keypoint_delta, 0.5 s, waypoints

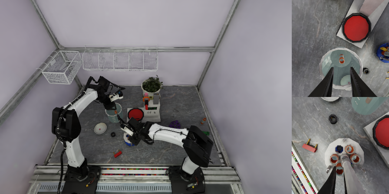R -82 796 326, -39 89 22, 50 1 87, 19. L -232 749 538, 30 94 18, 50 1 -87, 36. Camera 886, 0 77 64, 100 0 0

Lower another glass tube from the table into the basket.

R499502499495502491507501512 L500500500501500500501500500
